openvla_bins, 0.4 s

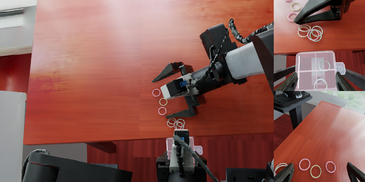R 67 17 729, -82 37 44, -35 -93 14, 93. L 106 158 705, 12 -38 92, 99 -1 -13, 67. Camera 724, -13 -30 -94

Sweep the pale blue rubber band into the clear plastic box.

128 148 121 127 128 128 255 128 128 128 128 128 128 172
